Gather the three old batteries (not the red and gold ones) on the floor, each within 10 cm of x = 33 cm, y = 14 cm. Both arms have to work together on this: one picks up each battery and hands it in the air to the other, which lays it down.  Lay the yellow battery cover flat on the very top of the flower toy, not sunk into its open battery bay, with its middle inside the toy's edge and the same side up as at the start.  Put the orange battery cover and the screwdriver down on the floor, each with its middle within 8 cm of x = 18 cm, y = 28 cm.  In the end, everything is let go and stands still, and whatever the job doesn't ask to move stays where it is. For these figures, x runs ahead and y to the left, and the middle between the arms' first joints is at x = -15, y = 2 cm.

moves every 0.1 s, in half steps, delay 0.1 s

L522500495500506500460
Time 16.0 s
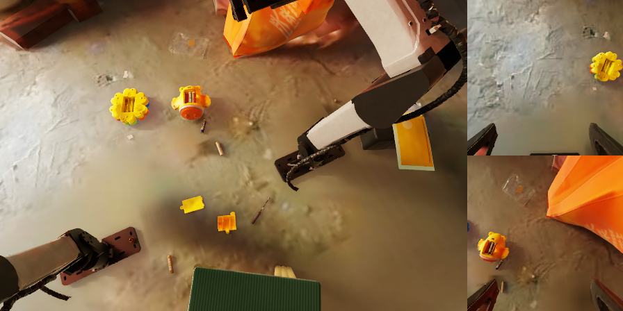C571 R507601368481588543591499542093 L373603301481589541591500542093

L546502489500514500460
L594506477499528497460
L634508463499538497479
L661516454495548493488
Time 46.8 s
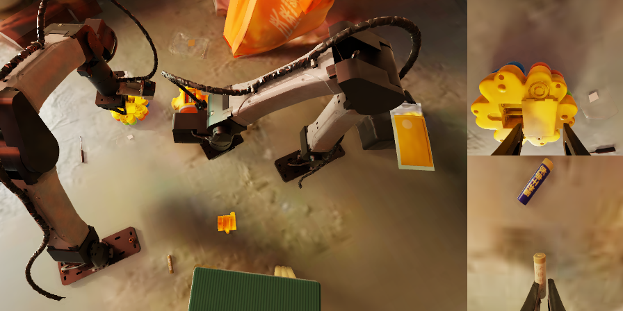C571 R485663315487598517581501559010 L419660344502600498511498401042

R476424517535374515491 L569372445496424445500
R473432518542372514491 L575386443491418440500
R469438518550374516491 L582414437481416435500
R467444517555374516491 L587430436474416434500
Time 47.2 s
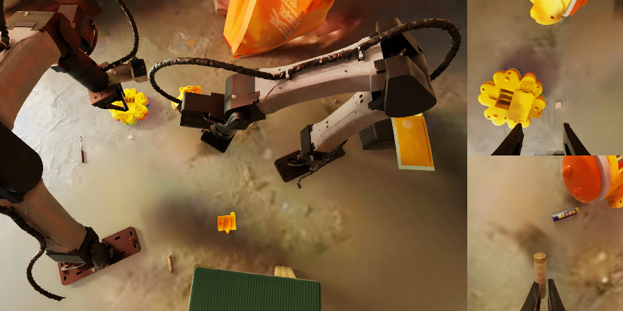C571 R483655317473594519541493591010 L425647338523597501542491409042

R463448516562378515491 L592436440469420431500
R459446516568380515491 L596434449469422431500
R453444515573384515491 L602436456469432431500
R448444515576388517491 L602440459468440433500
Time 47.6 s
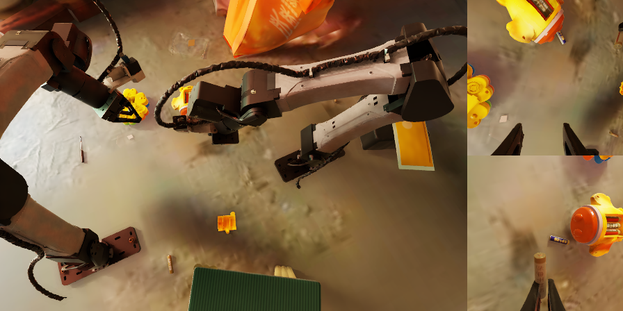C571 R481650320456587524479464591010 L437644325552585497568456442042

R443446512574398516491 L603448466472460444500
R442448510573408515491 L603454472479476452500
R431454504557428516491 L592460485490494466500
R423460498543446517491 L576466490499504475500
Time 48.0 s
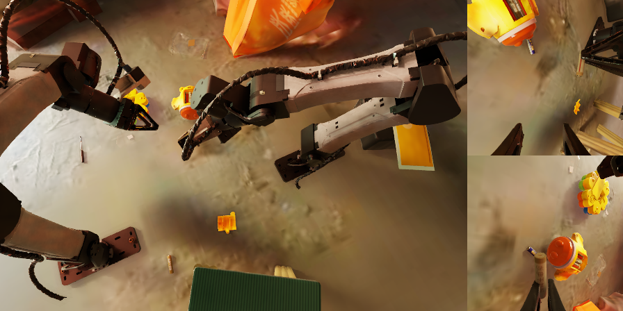C571 R477647321445579526447442562010 L448643319568573494567435463042

R430470493526466515491 L555466502508508484500
R441476489514478516491 L539474506509508486500
R454466489506486519491 L528476507510506489500
R461458488503490521491 L521476508509504491500
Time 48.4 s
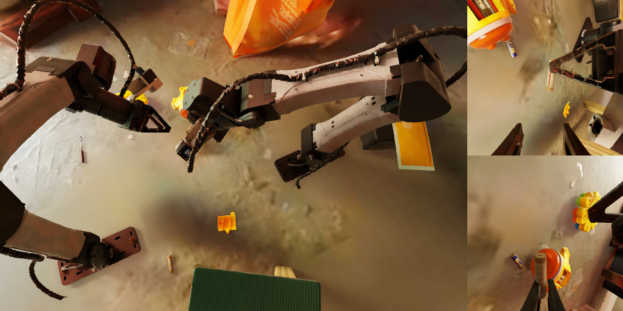C571 R471649322441576527437435543010 L455643318571570492563431463042

R468460489499492520491 L517476506509504491500
R472462489498494517491 L515476505509504491500
R475464488498496517491 L515476505507504490500
R475466488498496517491 L516476503507504490500
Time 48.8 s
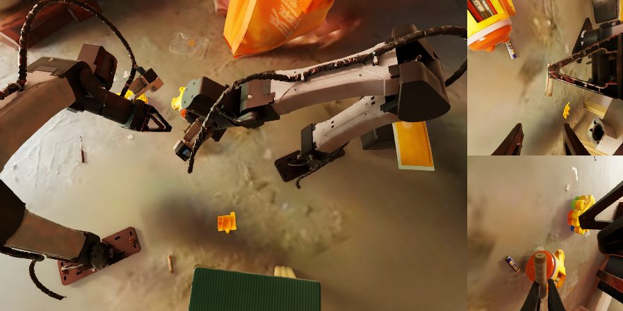C571 R470648323440575527437434541010 L455643318572569492562431463042

R475466488498496517491 L516476503506504492500
R475466488497496516491 L515476505508504493500
R478466487497496514491 L515476505508504493500
R478466487497496514491 L515476505508504493500
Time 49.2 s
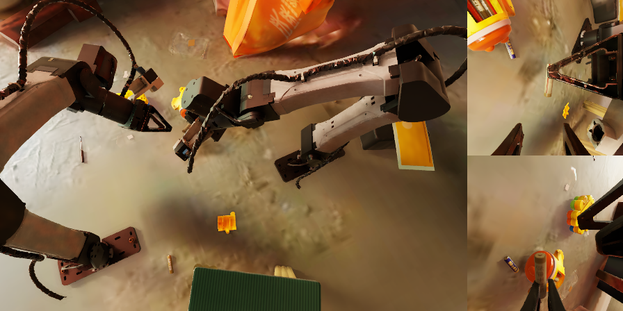C571 R470648323439575528438434541010 L455642318572569492562431463042

R478466487497496514491 L515476505508504493500
R478466487497496514491 L515476505508504493500
R478466487497496514491 L513478506508504493500
R479470488497496514491 L510478507508502493500
R484478492497498512491 L505482507507502495500
R491484496498498508491 L503486504506502496500
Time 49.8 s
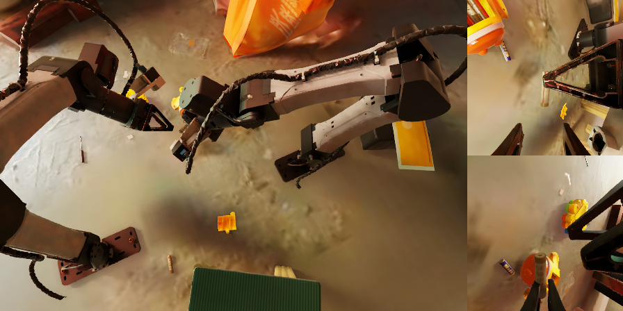C571 R468646322437573527439432540010 L457641318573568492560430462042

R495486497498500508491 L503488504505502498500
R495488497497500505491 L503488504505502498500
R495488497497500505491 L503488504505502498500
R495488497497500505491 L502488505505502498500
R495490496497498505491 L502488505505502498500
R497490496 L502488505505502498500
R497490496 L501490503505502498500
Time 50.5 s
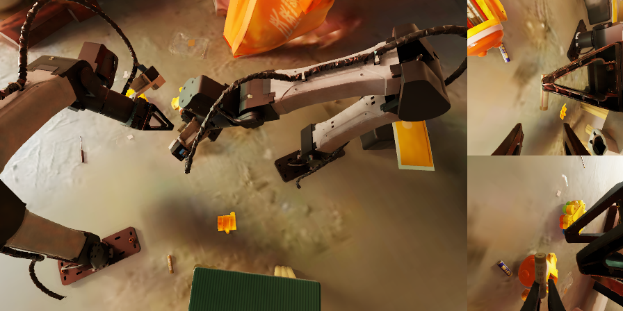C571 R467645322436572527440431540010 L457641318573567492560430461042

R497490496 L501492503
R497490496 L502492501
R497490496 L502492501
R496490498 L502492501
R496492498 L502492501
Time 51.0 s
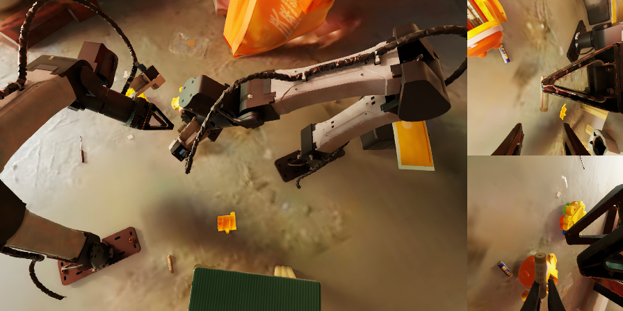C571 R467645321435572526440431540010 L457641318574567492560430461042

R498496499 L502492501
L502494501
L499494502
L499494502
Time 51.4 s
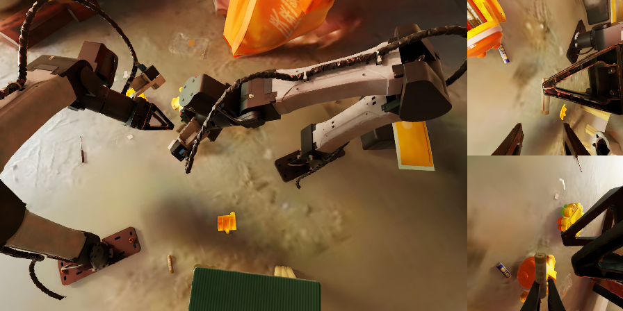C571 R467644321434571526441431541010 L457640318574567492560430461041

L499494502
L499494502
L500496500
L500496500
L500496500
L498496499
L507502499503500499489
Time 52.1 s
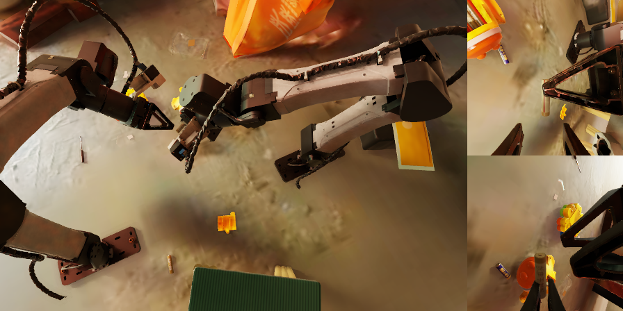C571 R467644321434571525441430541010 L457640319574567492559430460041

L514510498503500499489
L521516497502500501494
L525524494
L521526493
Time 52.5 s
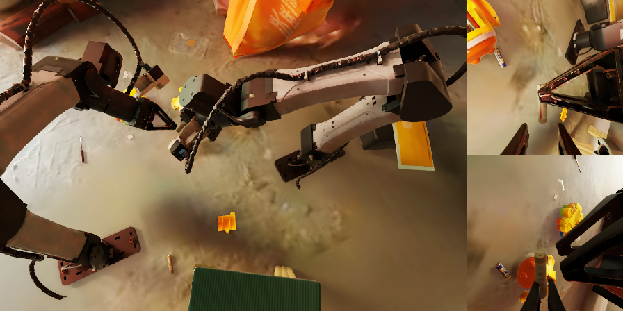C571 R467644321434571525441430541010 L460641319574567492558431458031

L516526494497494501500
L510522498497494501500
L504516500497494501500
L502510501
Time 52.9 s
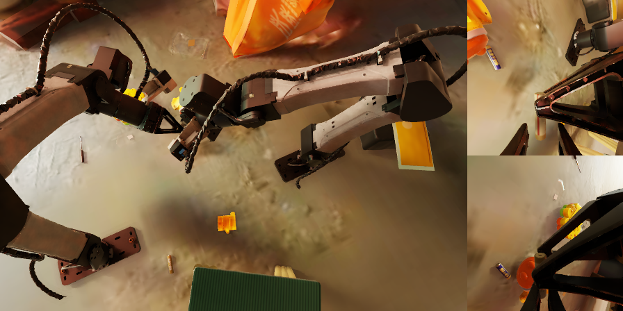C571 R467644321434571525441430541010 L463644318574566492558430458031

L499510497
L496512494496496503500
L497512492496496503500
L497512492495498502500
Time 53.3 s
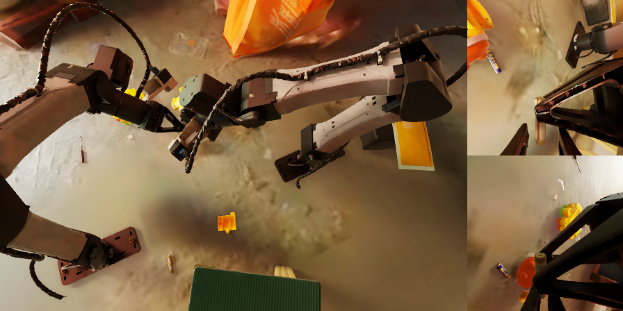C571 R467644321434571525441430541010 L463644319575566493558430458031

L497510492496498503500
L495508493
L496508494
L496508494
L496508494
L495508493
L496508494
L496508494
L496508494
L496508494
L495508493
L496506494
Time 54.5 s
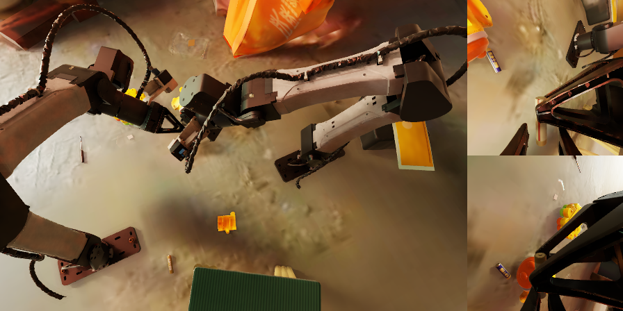C571 R467644321434571525441430541010 L463645318574566492558430459031

L496502498
hold
hold
L497500501499498502469
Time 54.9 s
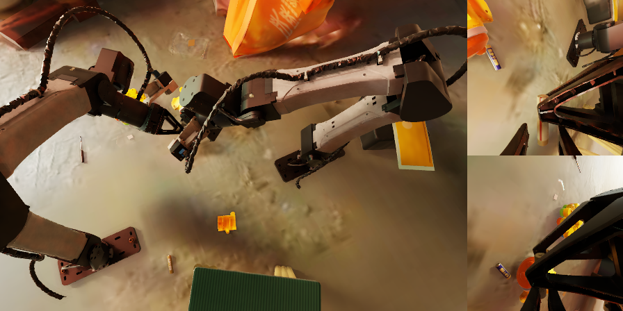C571 R467644321434571525441430541010 L463645318574566492558430459031

L498500499499498502469
L497500501501498503488
L497500501501498503493
L497500501501498503493
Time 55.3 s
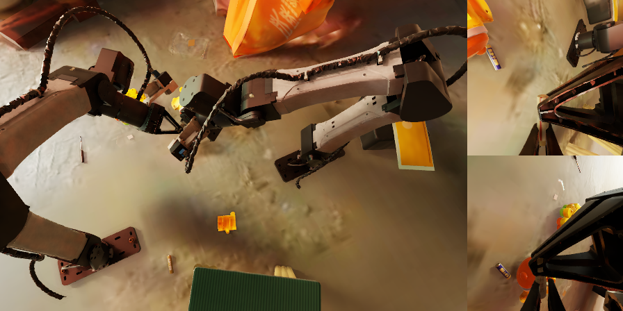C571 R467644321434571525441430540010 L463645318574566492558430460008

L498500499501498503493
hold
hold
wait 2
R502502501500502500529
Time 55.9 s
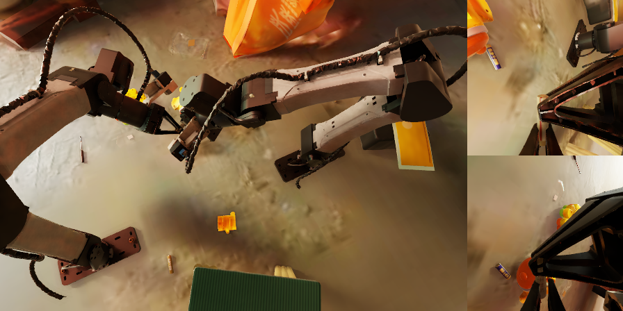C571 R467644321434571525441430540010 L463645318574566492559430460008

R502502501500502500529
R502502501500502500523
L497502501
hold
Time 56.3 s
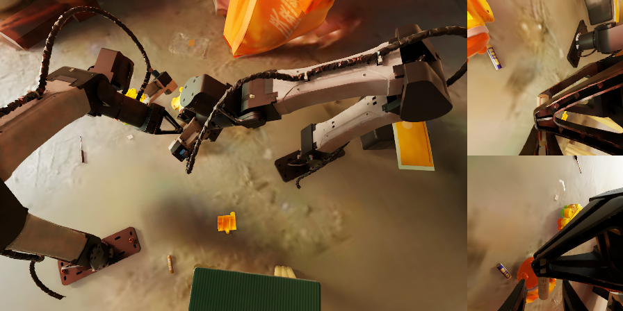C571 R467644321434571525441430540037 L463645318574567493560430460008

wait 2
R501486494499500497500 L482500487500496500493
R503474486498496495500 L466496474500492500493
R497472447497482483500 L424498496505478512493
R490470411495468473500 L388498530512466526493
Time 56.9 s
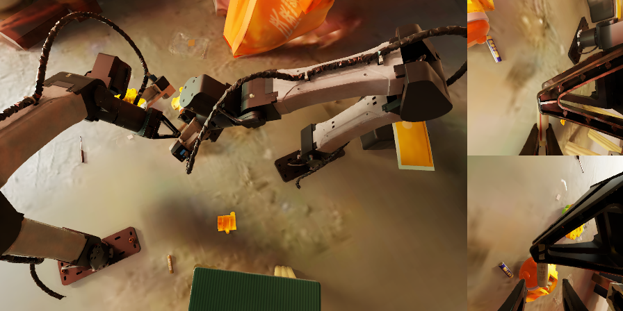C571 R467643320435572524439432540037 L461645315573568494561431461008

R486488378493458459500 L367510571516460541493
R491518364494454444500 L365524590513460551493
R499542360498454437500 L371530609512464557493
R506548360498454437500 L372530625512466557493
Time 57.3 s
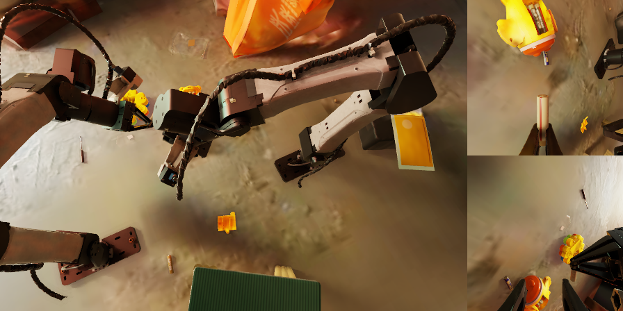C571 R462638301442581510423442527037 L442645324560579515579446470008

R510548365501458438500 L370540630510466558493
R508548368503460439500 L368542634509468555493
R508550368504462442500 L367544636510468554493
R511556372507464441500 L368544638510468554493
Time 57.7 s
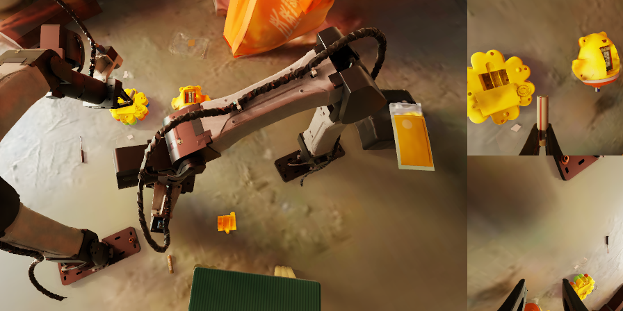C571 R458644279463593500407463507037 L424649343534590526594471481008

R518560377507466444500 L373552634509470549493
R520564381509468444500 L377560629509472546493
R526568392511470450500 L396572609508476535493
R528568402511474454500 L411582590506480525493
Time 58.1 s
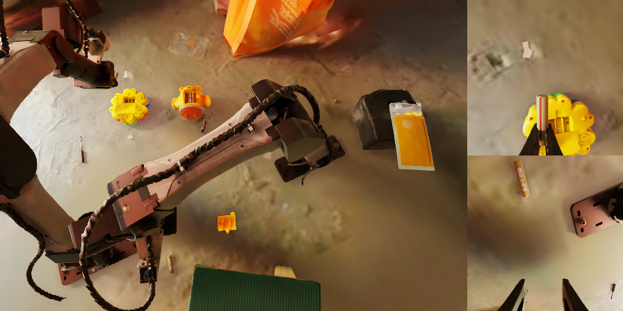C571 R453652257482598498402482491037 L408657362509594533600493493008

R535570424511478463500 L437580561504484515493
R538568441509480469500 L457576543505490509493
R540564464508484475500 L473554532506492505493
R533558474505488480500 L481544524505494504493
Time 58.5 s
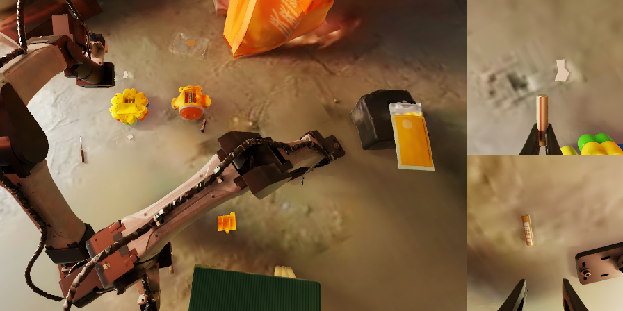C571 R454662242494600500402494480037 L400668370500594534600500499008

R528548487505490485500 L484544514
R524542492504492487500 L485548508
R524536496504494487500 L486546502
R524534501505494485500 L487540500
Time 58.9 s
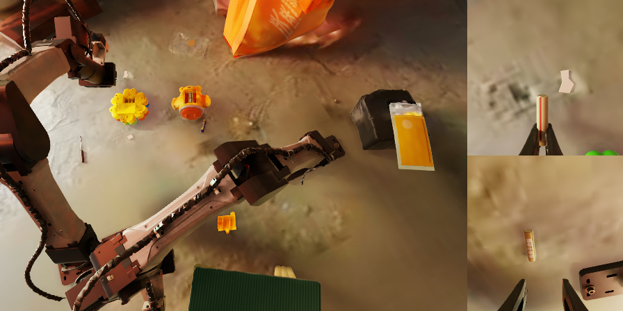C571 R454664240494600500403494479037 L400671371500593536600500500008

R525534503505494485500 L488534503
R527534504505494485500 L488532503
R527532504505494485500 L488532501
R527530504505494485500 L487530500
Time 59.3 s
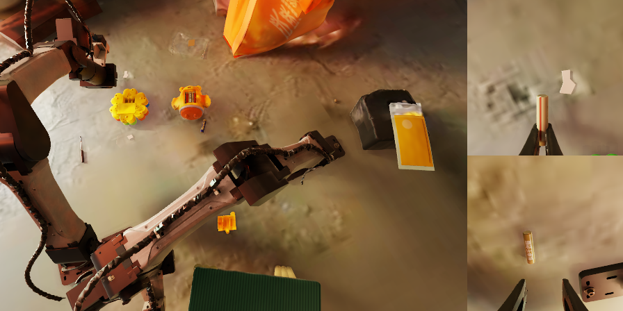C571 R454665240494600500402494479037 L400671372500593536600500500008

R525526503505494485500 L487530500
R525526503505494485500 L488530501
R525526503505494485500 L488530501
R525526503505494485500 L487530500
R525526503505494485500 L487530500
R523524502504494487500 L487530500
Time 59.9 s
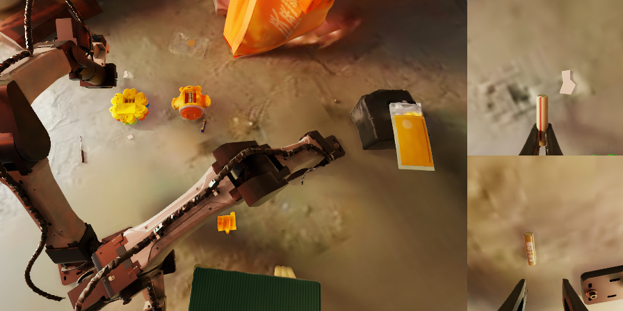C571 R455667240496600500403496478037 L400671372500593537600500500008

R519514502503496490500 L488530501
R512502499 L488530501
R507498499 L488526501
R506496501 L490518502
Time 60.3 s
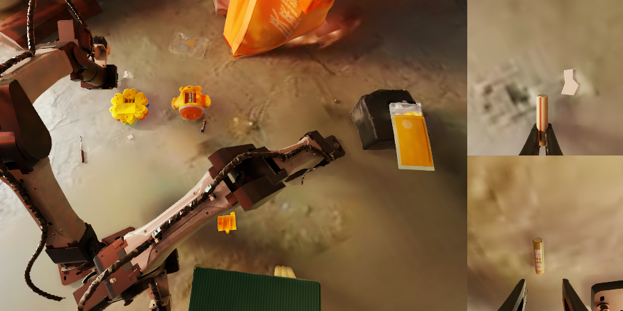C571 R456669240499600501403500477037 L399673371499594535600501500008

R506496501 L490514502
R506496501 L490514502
R504496500 L492510503
R504496500 L493510501
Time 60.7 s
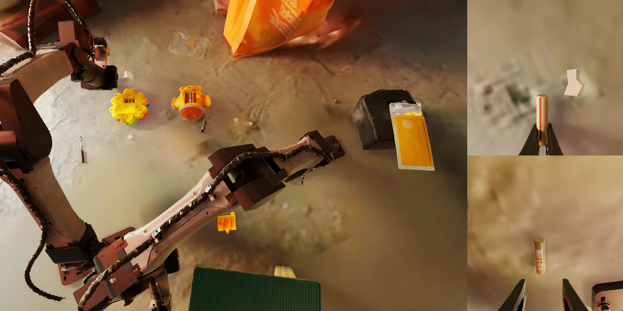C571 R457669240500600502403500476037 L399673371499594535600501501009

R504496500 L495510502
R504496500 L495512502
R504496500 L495510502
R504498500 L495512502
R504496500 L495512502
R505504498 L495512502
R508512497 L495510502
R508522497 L495510502
R508530497 L495510502
R504526495 L495510502
R500522496 L495510502
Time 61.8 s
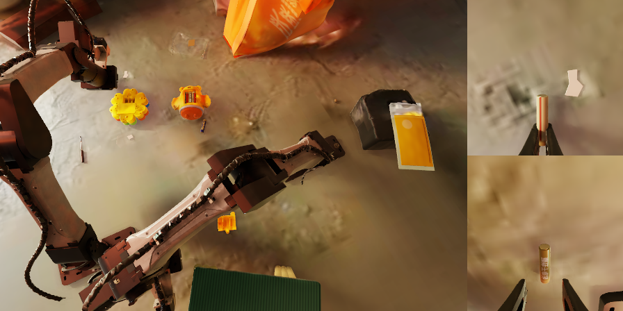C571 R458672240501600502403501476037 L399674371499594535600501501009

R498516495 L495508502
R500516496 L495506502
R499512497 L496506500
R503510499 L498506499
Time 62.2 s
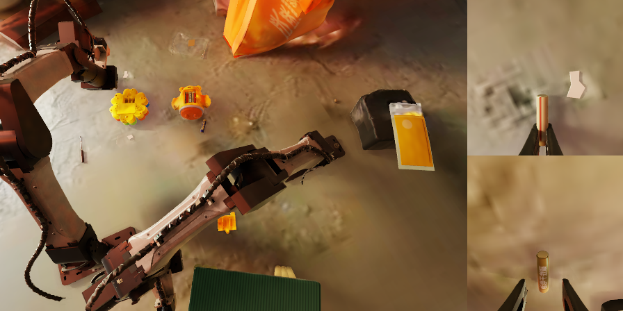C571 R458674240500600502403500476037 L398674372498593535600501501009

R503508499 L499506497
R504508500 L499506497
R503506499 L499506497
R504506500 L499506497
R504506500 L499506497
R504506500 L499506497
R504506500 L499506497
R504506500 L500506496
